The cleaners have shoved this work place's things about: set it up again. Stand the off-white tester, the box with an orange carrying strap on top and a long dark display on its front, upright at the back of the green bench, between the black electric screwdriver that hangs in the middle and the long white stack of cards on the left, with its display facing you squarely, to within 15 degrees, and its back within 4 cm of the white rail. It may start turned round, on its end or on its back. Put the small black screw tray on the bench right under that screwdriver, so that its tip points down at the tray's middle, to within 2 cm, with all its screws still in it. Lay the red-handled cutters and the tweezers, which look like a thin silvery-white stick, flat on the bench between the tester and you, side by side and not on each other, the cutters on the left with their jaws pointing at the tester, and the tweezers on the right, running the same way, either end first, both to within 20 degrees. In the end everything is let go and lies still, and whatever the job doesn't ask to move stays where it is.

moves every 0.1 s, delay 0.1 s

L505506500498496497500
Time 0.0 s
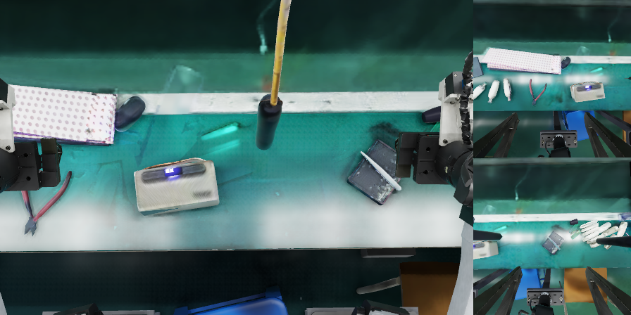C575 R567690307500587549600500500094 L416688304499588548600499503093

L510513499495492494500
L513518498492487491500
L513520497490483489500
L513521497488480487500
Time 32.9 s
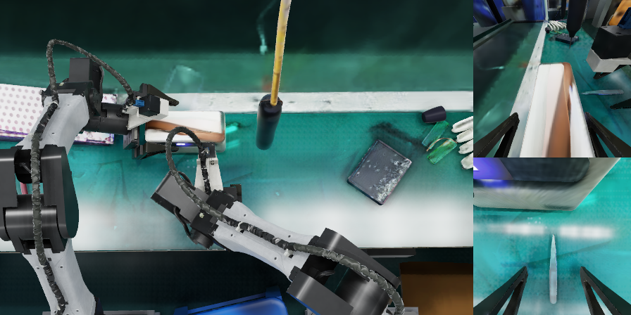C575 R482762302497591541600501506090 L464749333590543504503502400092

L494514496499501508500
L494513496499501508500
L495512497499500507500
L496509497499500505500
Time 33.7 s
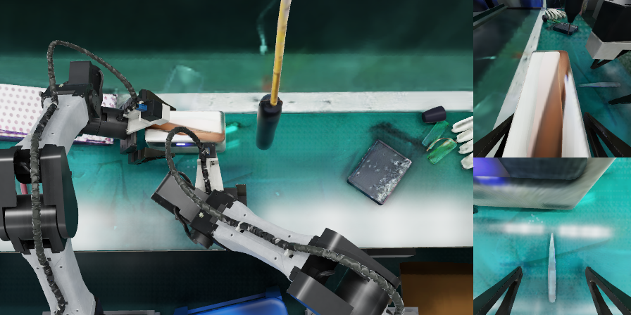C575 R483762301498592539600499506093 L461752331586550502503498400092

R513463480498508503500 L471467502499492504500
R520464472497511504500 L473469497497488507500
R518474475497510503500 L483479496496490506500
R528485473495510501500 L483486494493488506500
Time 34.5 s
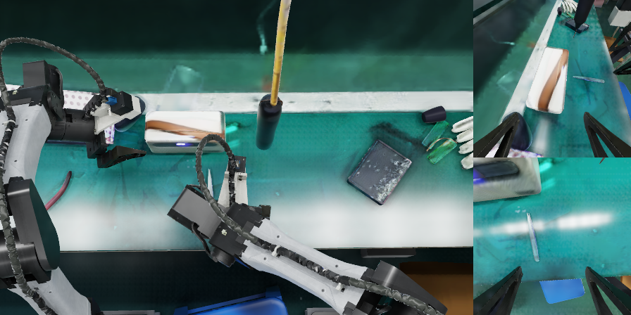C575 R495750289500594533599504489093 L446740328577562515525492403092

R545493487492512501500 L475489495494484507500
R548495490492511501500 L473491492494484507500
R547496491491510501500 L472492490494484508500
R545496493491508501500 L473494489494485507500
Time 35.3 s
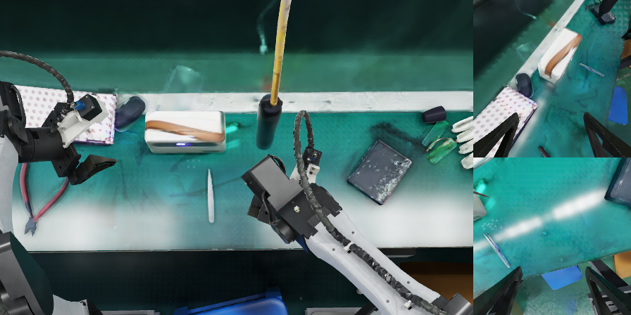C575 R522746292503598518593505463093 L430734320560575528554488417092

R538496506491501502500 L470500479492484508500
R535495508492500503500 L471501480493485507500
R533494513492500503500 L469503479493484507500
R532495516491500503500 L469505478493484508500
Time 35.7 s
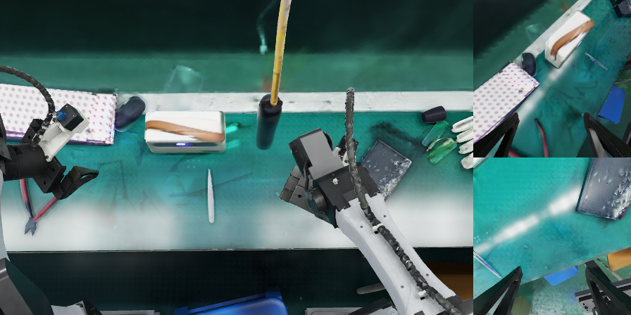C575 R535746296502599510590503456093 L421734313549581531567487427092

R529496515491500502500 L471506479493485507500
R530497515491500503500 L471508478493485508500
R531497515490500503500 L470510478493484508500
R530497514490501503500 L471511479493485508500
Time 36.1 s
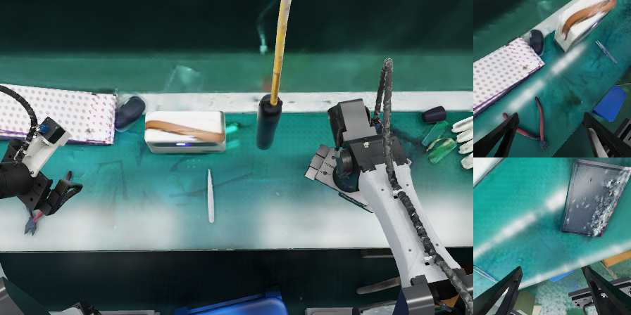C575 R546746304500600502587501451093 L413737305538587531578488439092

R530498515490501503500 L470513481494484508500
R530498514489501503500 L470515482494484509500
R529498514489502503500 L471515484495485509500
R530500513487503503500 L470517486495484510500
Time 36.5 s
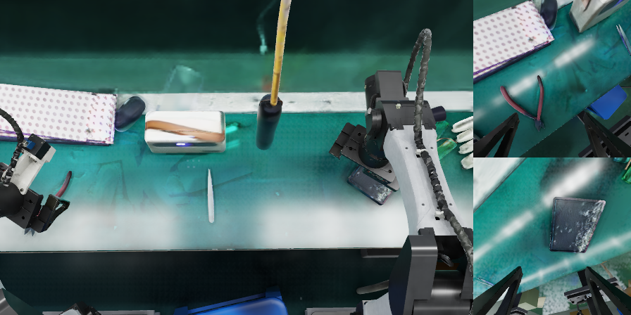C575 R557746312499600494584497446093 L406741297528592528587488452092

R528501510486503503500 L470517488496484510500
R524501506486502503500 L472516490496485510500
R519502501486502503500 L475514493497486510500
R515502497487502503500 L478511497498487509500
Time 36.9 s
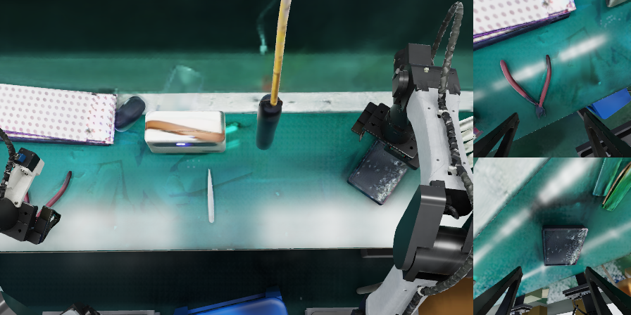C575 R566748320497599484581493442093 L399747291517596524593492465092

R512501495488502503500 L480510498499488508500
R510501494489502503500 L482508500500490507500
R507501492490502503500 L484506501500491507500
R505502492491501502500 L486505502500492506500
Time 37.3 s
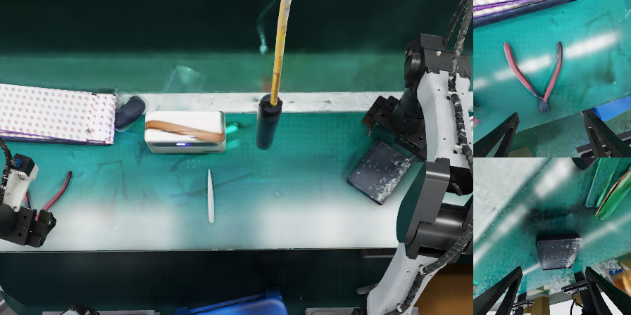C575 R569750322495597477580490440093 L396751289510597521596496473092

R504502491492501502500 L487505503501493505500
R504503492492501502500 L488505503501493505500
R505503493493501502500 L489506502501494505500
R504502493493501502500 L489505503501494504500
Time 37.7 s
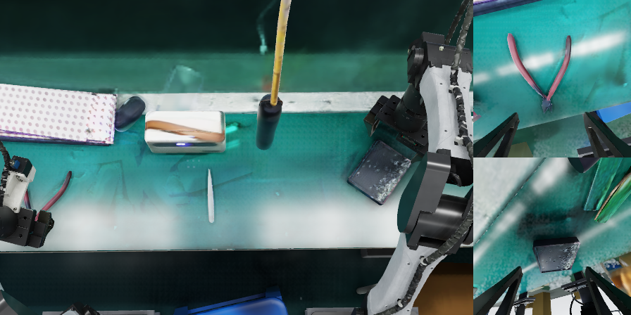C575 R571752322494596473579488440093 L395753288506598520597498478092

R502499492494501502500 L491502504501495503500
R501497491495500502500 L492500505502496503500
R500496491495500501500 L493500505502497502500
R500496491496500501500 L493500505502498502500
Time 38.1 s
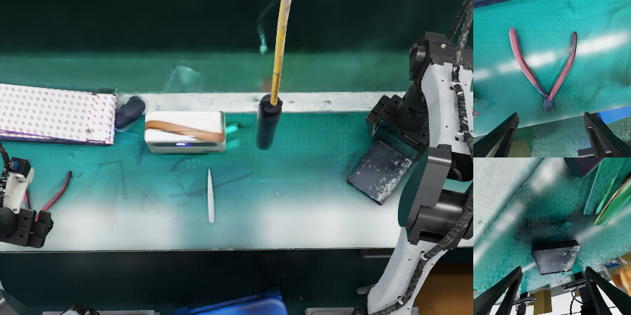C575 R571753322494596471579487440093 L394753288504598519598500480092

R500496492496500501500 L494500505502498502500
R500497493496500501500 L495500504
R500498495 L496500503
R500499497 L498501501
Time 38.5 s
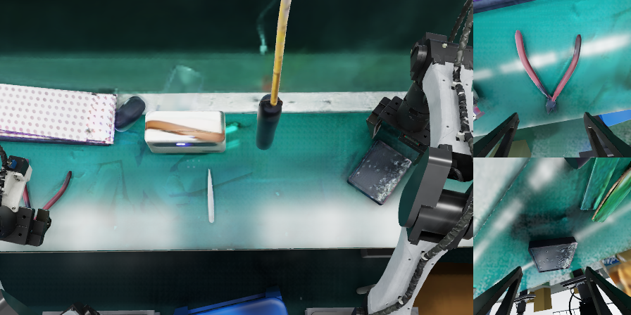C575 R571752321493595469579486440093 L393753289502598521598502481092

hold
hold
hold
hold
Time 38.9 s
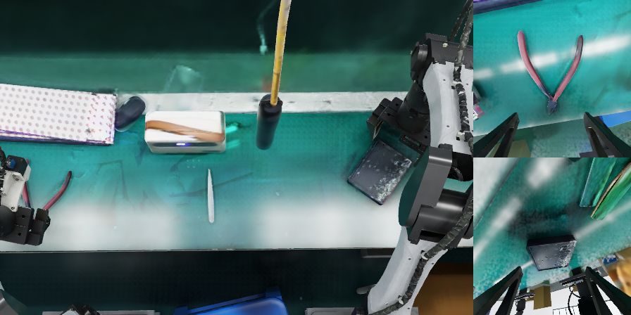C575 R571752320493594467579485440093 L393753289502598521598502482092

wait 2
R500506500 L501504499499500499460
R501512500 L501506499500500499460
R501516500 L501508499500500500473
R501520500 L500508500500499500492
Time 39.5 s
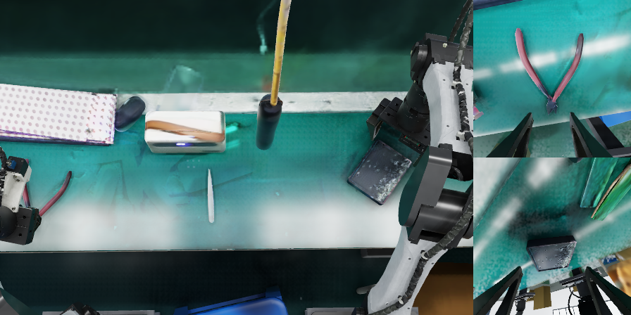C575 R571753320493594467579485440093 L393754288503598521598501482049

R500520500 L499508502
R500518501 L499508502
R500516501 L499509502
R501514500 L499508502
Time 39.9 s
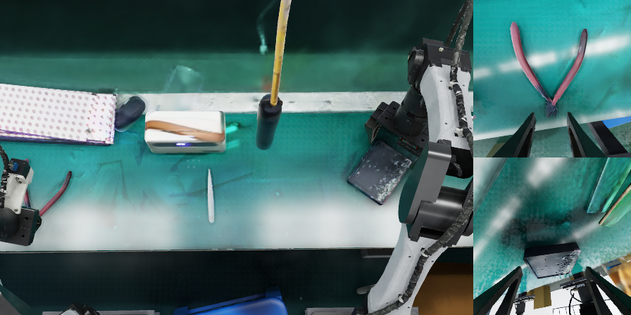C575 R571757320493594467579485440093 L393757288503598520598501483046

R502512498 L499508502
R504509497 L499508502
R506508496 L499508502
R507506495 L499507502
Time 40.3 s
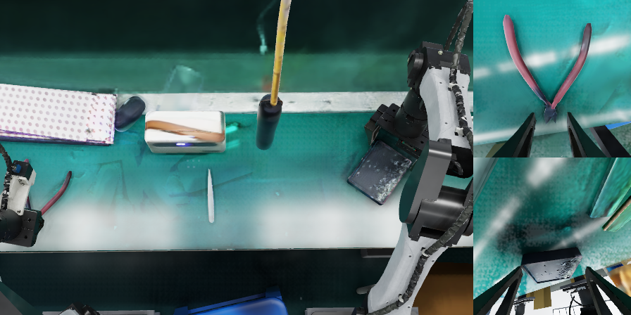C575 R572759319492594467579485440093 L393760288503598520598501483046

R506506495502500500500 L499507502
R505505495502499500500 L499506502
R504505496504499503500 L499506502
R503503498507499505500 L499505502
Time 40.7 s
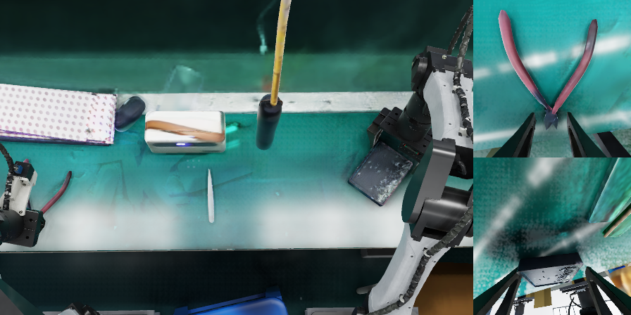C575 R573761318490594467579487440093 L393762288503598520598501483046

R501503500509500507500 L499505502
R500504503511500508500 L500504502
R500503505509500506500 L500503501
R501503506507500503500
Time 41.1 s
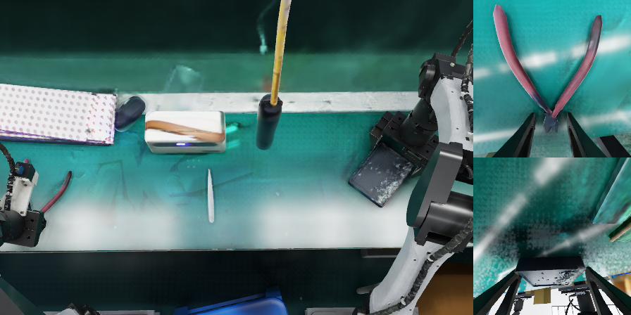C575 R573762317483594471580496440093 L393763288502598521599501483046

R501502506506500501500
R502502506506501500500
R502502506505501500500
R502502506505501500500
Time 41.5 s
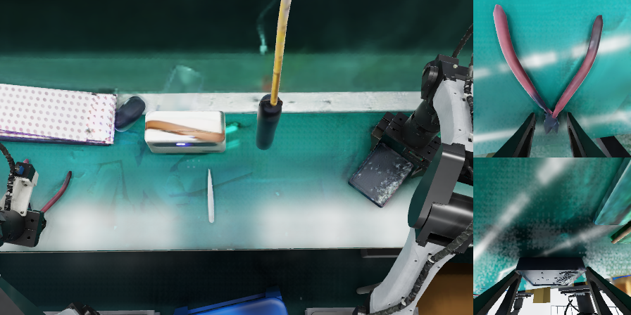C575 R573762317482594472580498440093 L393763288502598521599501483046

R502502505505501499500
R502502505504500499500
R502502505503500499500
R502501505
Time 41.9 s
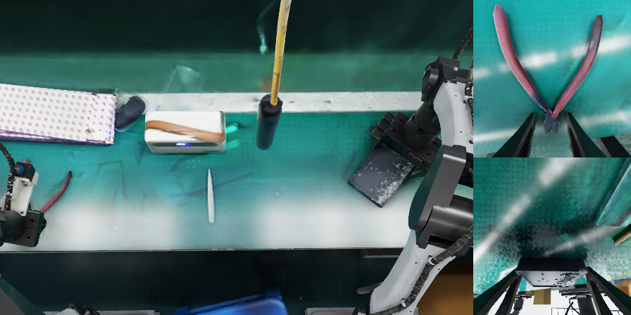C575 R573763317481595474580499440093 L393763288502598521599501483046

R502500504
R501500503502500499460 L500501501500500500460
R501500503502500499460 L500501501500500500460
R501501502501500499460 L499501501500500500476
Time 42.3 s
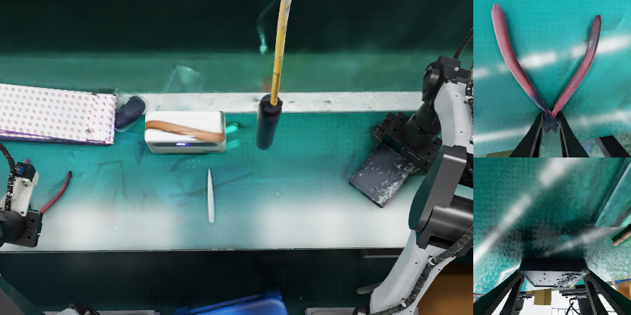C575 R573762317481595475579500439085 L393763288502598521599501483017

R500500502501500499460 L501501501500500500484
R500500502501500499460 L501501500500501500484
R500500502 L501501500500500500484
hold
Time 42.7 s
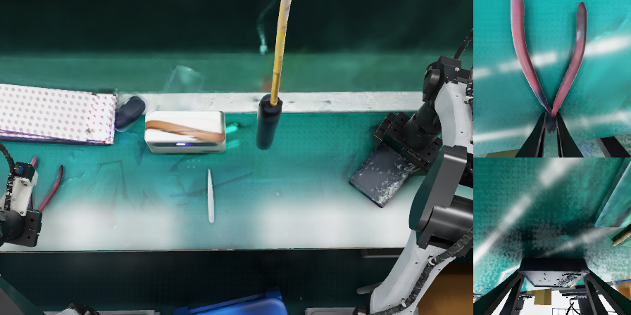C575 R573763317481595475579500439085 L393763288502598521599501483017

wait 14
R501494501 L501490500500501500490
R501488501 L501479500500502500490
R500480501 L503473501500507500490
R499472501 L503468503502512501490
R492467501 L506468506503518502490
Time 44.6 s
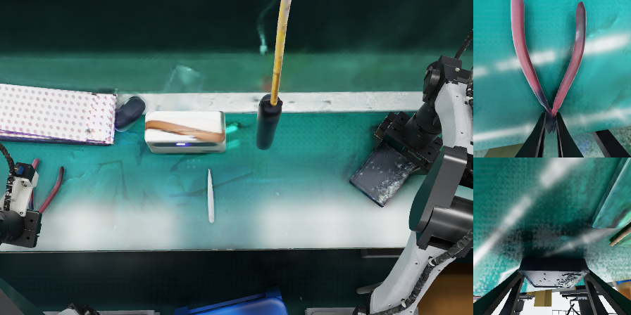C575 R574762320483596478579500439085 L393760288504598519598500481017

R483465495498500502490 L511472505503522501490
R468471489494500504490 L518474505502526501490
R457477485492500505490 L522475506503528500490
R450482485491501505490 L526476507504529500490
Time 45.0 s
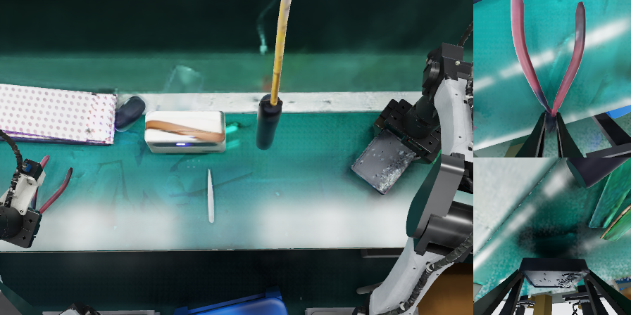C575 R570756324486598484580502440085 L397756288507598516592500461017

R446485485491503505490 L528476508504529499490
R444488484491505506490 L531478509504529499490
R444491484491506506490 L532480509504528499490
R458492483491506506490 L524482508504521499490
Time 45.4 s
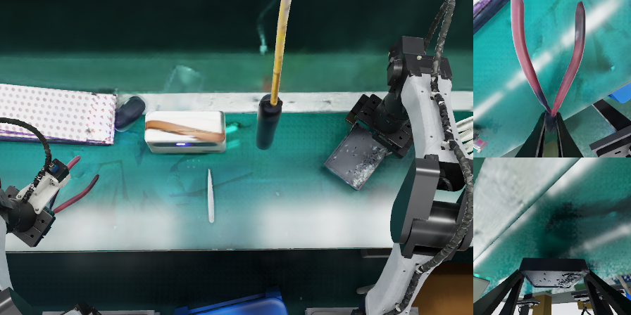C575 R556755325486598484580501440085 L406753290511599513578500437017

R458493485491506506490 L524483508505520498490
R457493486491506506490 L526483510505521498490
R462493486491506505490 L524484510505519498490
R456494487491505505490 L528485511505521498490
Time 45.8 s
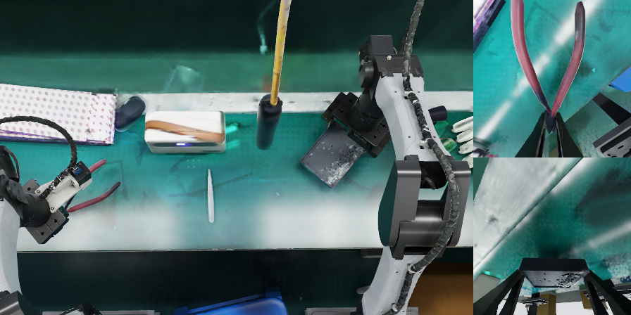C575 R544755326484598485578503437085 L413752291513599510564499423017

R455495489491506505490 L530486512504522498490
R464495488491506504490 L525487511504518498490
R462495490491506504490 L527489512504520497490
R462498490490507504490 L529493512502521497490
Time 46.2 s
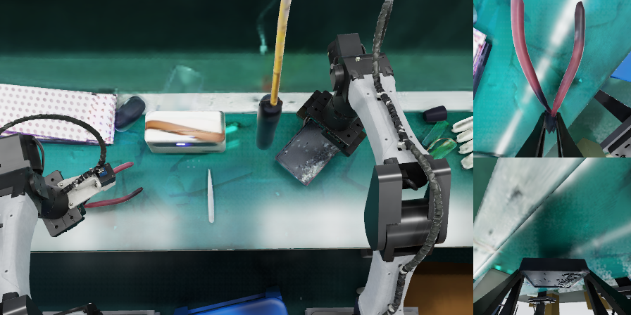C575 R534755327482597486575504435085 L420751294515598509548501412017

R459499491490507504490 L532496513502524497490
R457502491489508504490 L534498515502526497490
R460503489489508504490 L528499515503524497490
R464504489489509503490 L524501516504523497490
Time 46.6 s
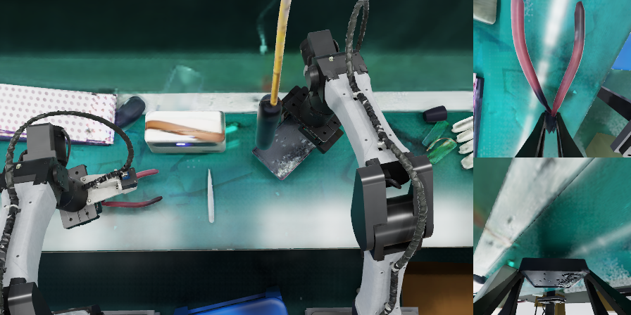C575 R522755329480597488572506431085 L429754296517599503526498404017

R472507488489509503490 L520503515504521497490
R478510488489508503490 L517505514504519496490
R486509486489506502490 L512501512504513496490
R491509485489504502490 L509501510505509496490
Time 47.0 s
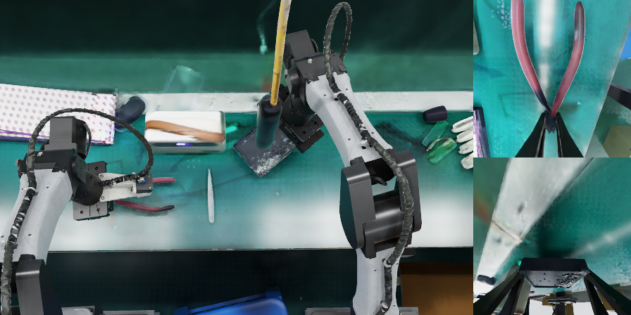C575 R515757330478597489566507426085 L433758298517598500510498400016

R493509483490502502490 L508501509505507496490
R494510482489500502490 L508503507503506496490
R495512480488500501490 L508506502501505496490
R496512477487500501490 L508504501501505496490
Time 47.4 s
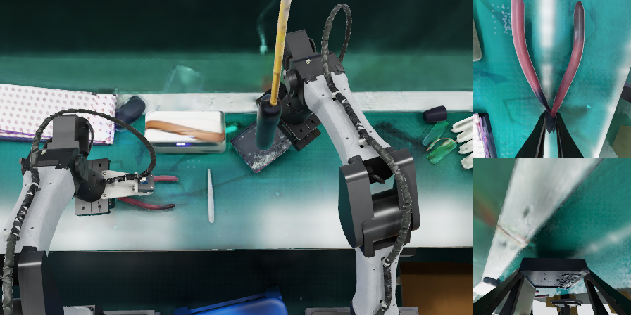C575 R514758332477597492565509424085 L433760300517598502506501400016

R496512476487499501490 L508503500501504496490
R496512476488499501490 L508503501501504496490
R496513476488499501490 L508505500500503496490
R496512476487499501490 L508503500500503496490
